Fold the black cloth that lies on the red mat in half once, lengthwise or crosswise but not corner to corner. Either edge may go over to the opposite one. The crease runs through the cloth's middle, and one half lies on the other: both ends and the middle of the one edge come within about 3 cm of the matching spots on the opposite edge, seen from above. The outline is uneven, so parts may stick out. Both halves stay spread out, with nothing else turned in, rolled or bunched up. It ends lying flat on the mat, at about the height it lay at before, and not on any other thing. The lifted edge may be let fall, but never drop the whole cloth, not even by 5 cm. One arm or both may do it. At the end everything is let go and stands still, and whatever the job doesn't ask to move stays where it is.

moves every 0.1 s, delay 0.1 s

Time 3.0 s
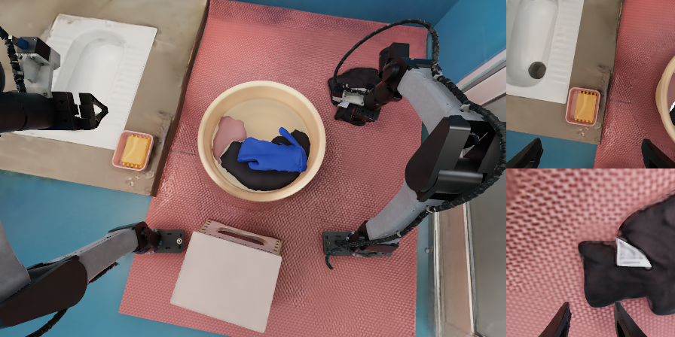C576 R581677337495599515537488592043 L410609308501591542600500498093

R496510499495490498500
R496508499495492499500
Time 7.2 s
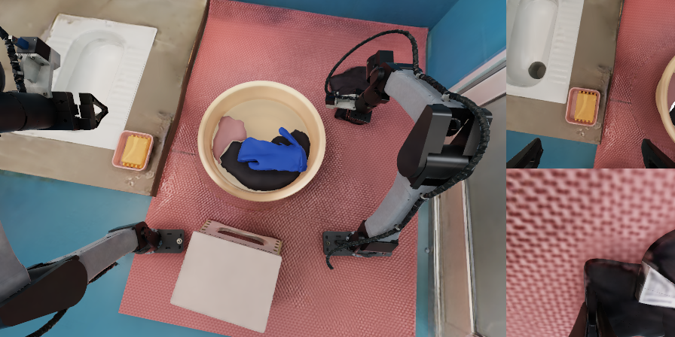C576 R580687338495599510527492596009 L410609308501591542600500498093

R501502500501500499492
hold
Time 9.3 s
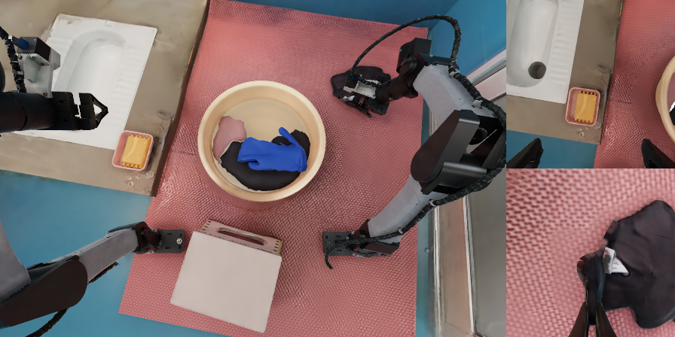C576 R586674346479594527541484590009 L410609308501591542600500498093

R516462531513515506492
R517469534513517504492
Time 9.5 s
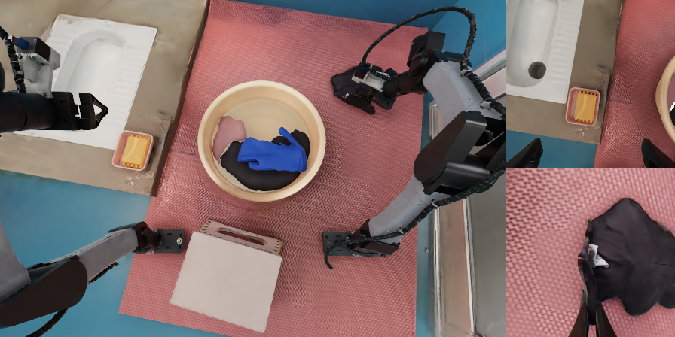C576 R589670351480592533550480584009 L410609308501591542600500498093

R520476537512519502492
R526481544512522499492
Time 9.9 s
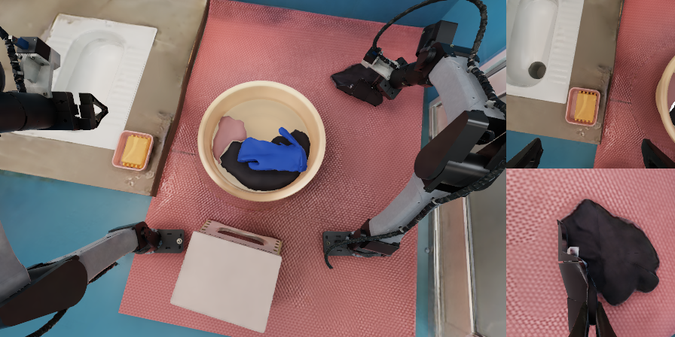C576 R593666360485589543564475573009 L410609308501591542600500498093

R536501548507526490492
R529498536506520491492
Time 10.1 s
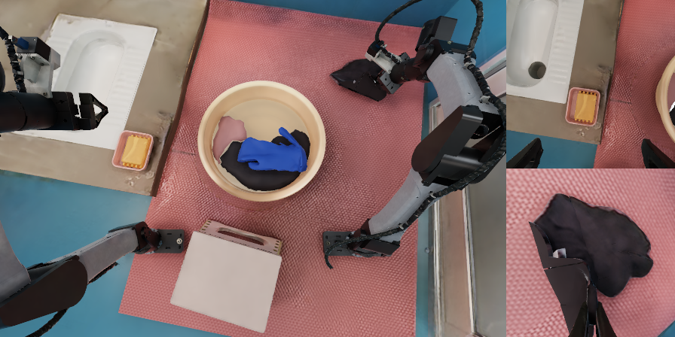C576 R598669366493589545571473565009 L410609308501591542600500498093

R526500533504517489492
R522502529503515488492
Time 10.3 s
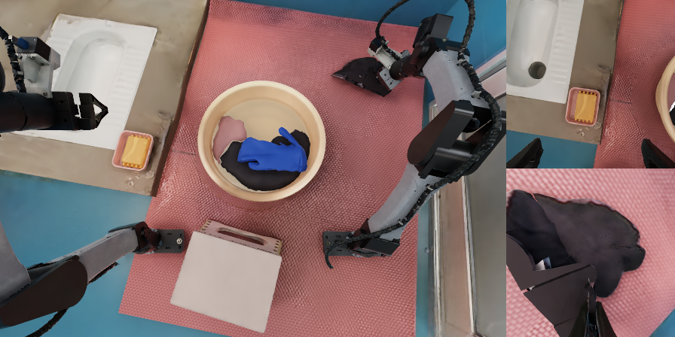C576 R602671371501589545575470559009 L410609308501591542600500498093

R523504531502515488492
R520510524500513489492
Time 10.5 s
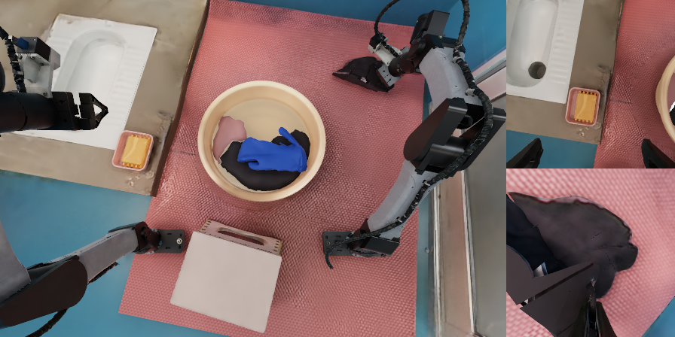C576 R604672375507589546577465554009 L410609308501591542600500498093

R517517516498511490492
R513524506495509492492
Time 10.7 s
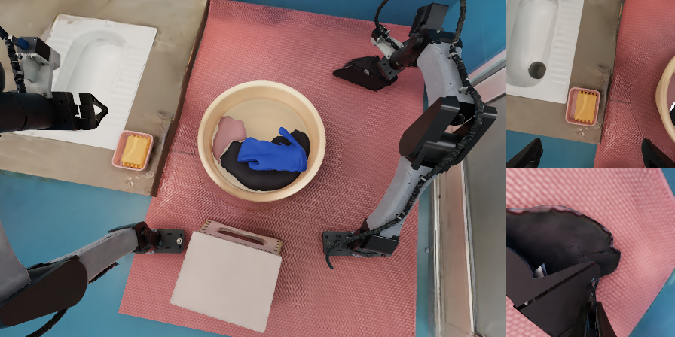C576 R607670381514586549577460549009 L410609308501591542600500498093

R509528500492508494492
R508530496491507495492
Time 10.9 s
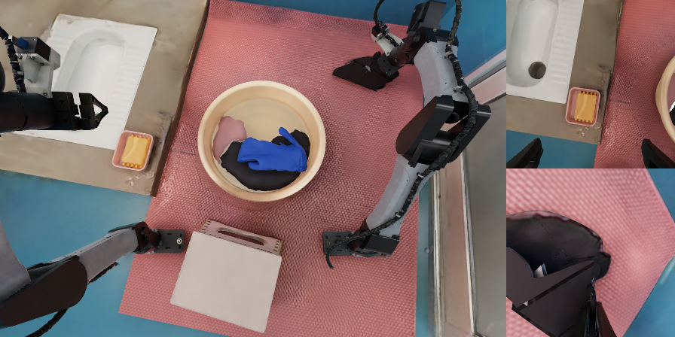C576 R609670384519584550577455546009 L410609308501591542600500498093

R507532492490506496492
R505533488488505497492
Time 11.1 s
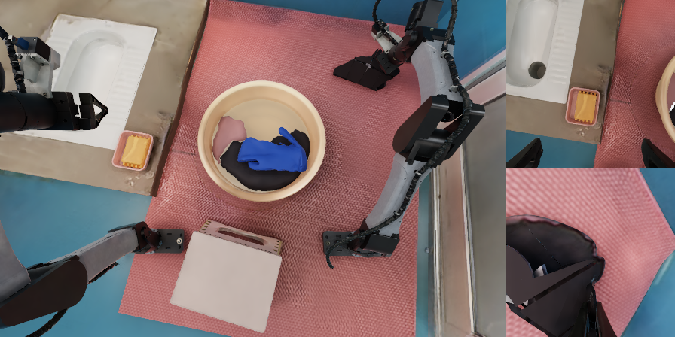C576 R610671387523583551577453544009 L410609308501591542600500498093

R505535487487505497492
R504536486487505498492
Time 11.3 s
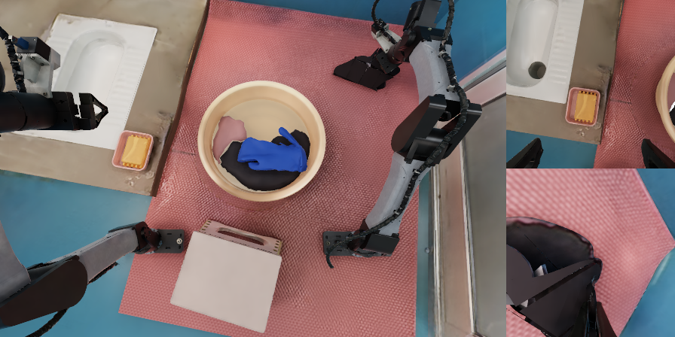C576 R611672388525582551576451542009 L410609308501591542600500498093

R502535482486505499492
R500534479486504500492
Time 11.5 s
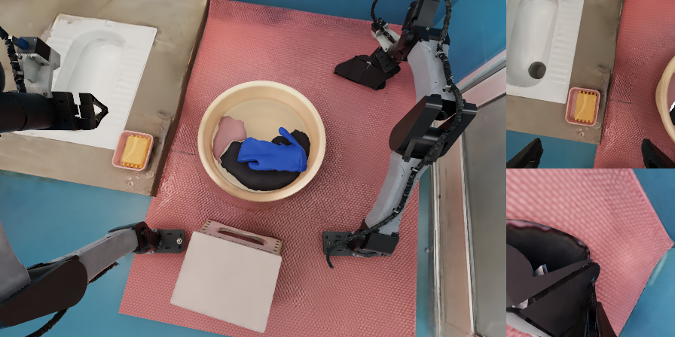C576 R612672390527582551576449541009 L410609308501591542600500498093

R499533477486503501492
R498533476485503502492
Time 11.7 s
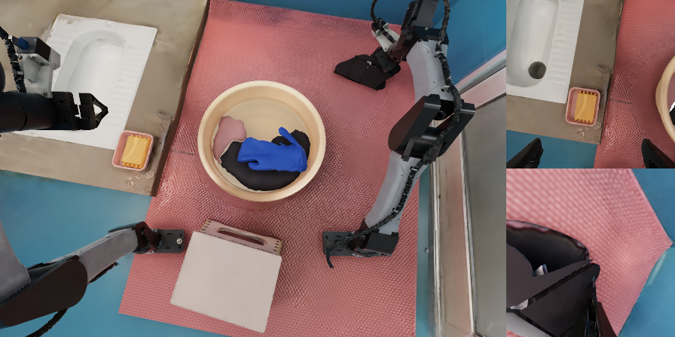C576 R613672390528581551576448540009 L410609308501591542600500498093

R498533476485503502492
R498533476485503502492
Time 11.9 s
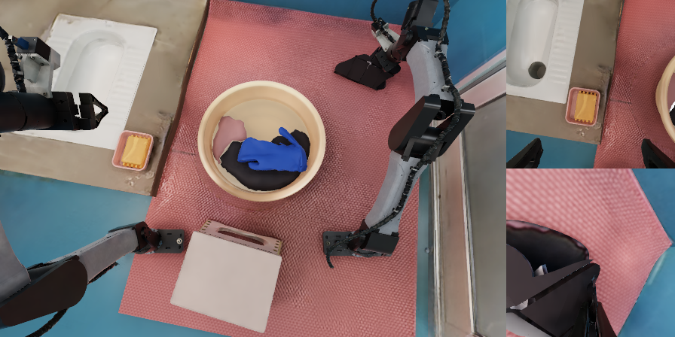C576 R613672390528581551576448540009 L410609308501591542600500498093

R497533476485502502492
R497532476485502502492
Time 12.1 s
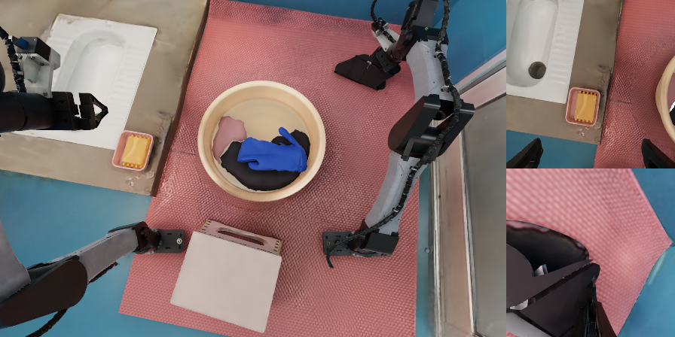C576 R613672390528581551576448540009 L410609308501591542600500498093

R497532476485502502492
R497532476485502502520
R497532476486502502520
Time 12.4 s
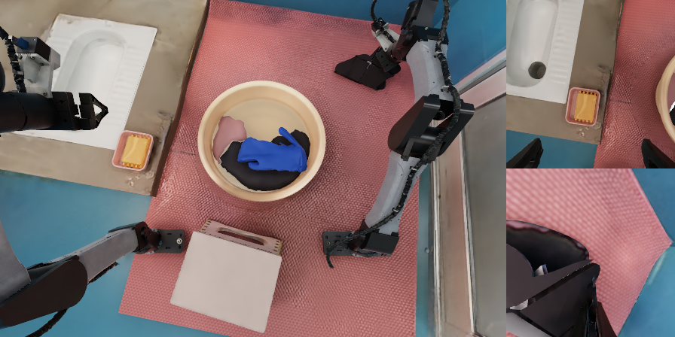C576 R613673390529581551576448540010 L410609308501591542600500498093

R497531476486502502516
R497515484492501502500
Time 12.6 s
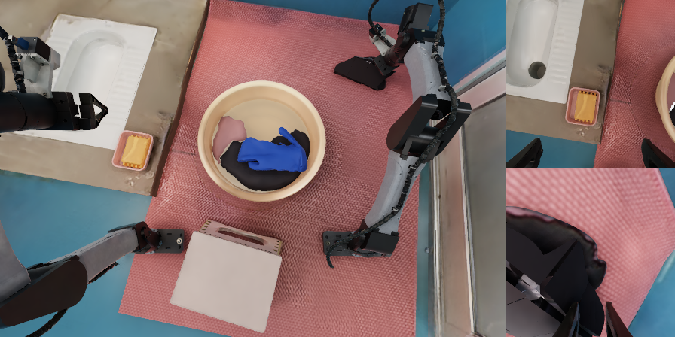C576 R613677388530584546576450542027 L410609308501591542600500498093

R495513484492500502500
R495513485492500502500
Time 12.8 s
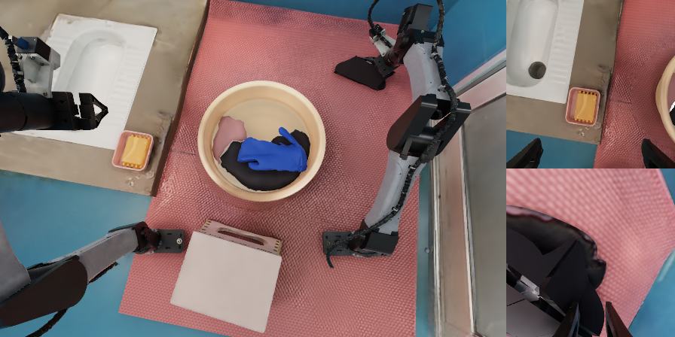C576 R614677388530584546576450541027 L410609308501591542600500498093

R492499480492500502500
R490486475492500502500
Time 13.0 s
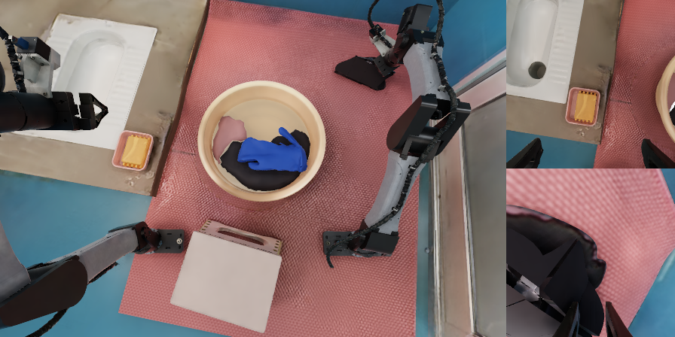C576 R614677388530584546576450541027 L410609308501591542600500498093

R487468464492500502500
R484451454492499502500
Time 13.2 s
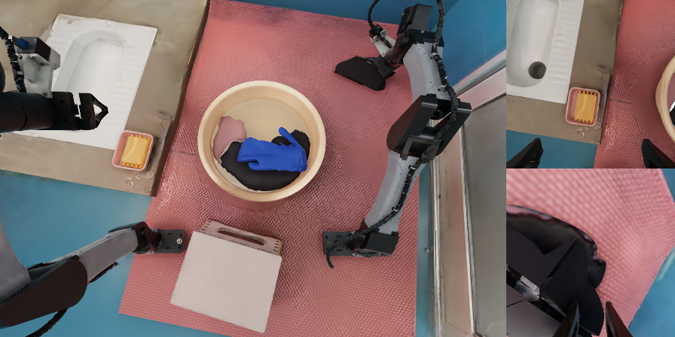C576 R614677386531584544577451541027 L410609308501591542600500498093

R484443451494499502500
R488434460
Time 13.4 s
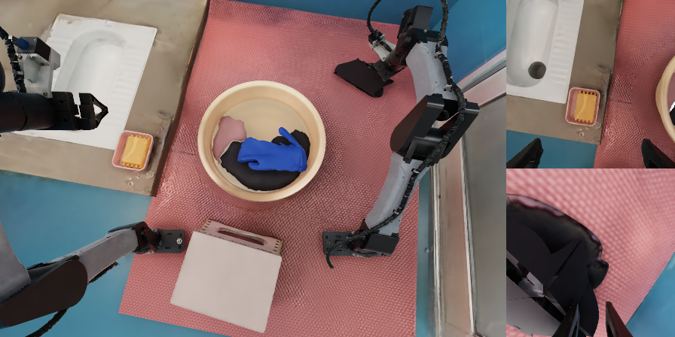C576 R611675377529588537577456545027 L410609308501591542600500498093

R494441478505499500500
R499450496510500499500
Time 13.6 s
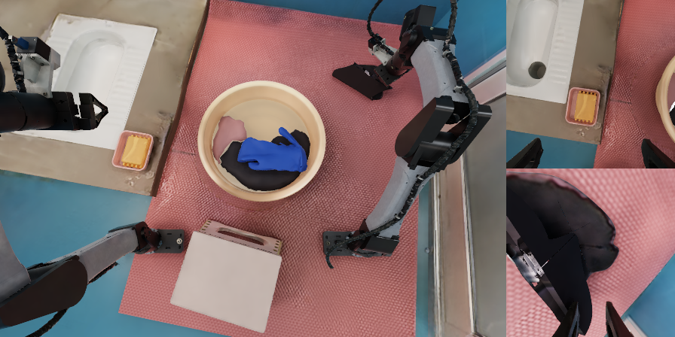C576 R609671368528591530578460549027 L410609308501591542600500498093

R502456509513500499500
R503459512513500499500
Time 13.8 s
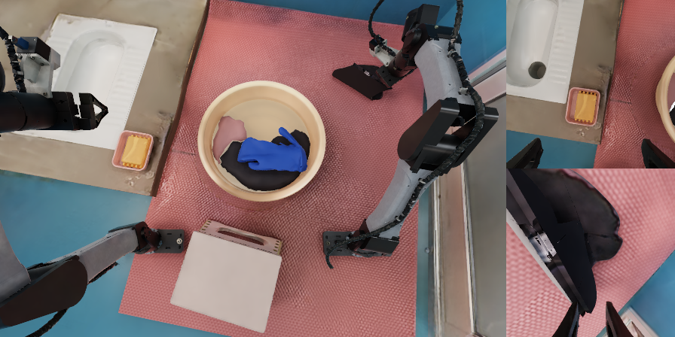C576 R608670366527592528578462550027 L410609308501591542600500498093

R503457514514500498500
R503455516515500498500
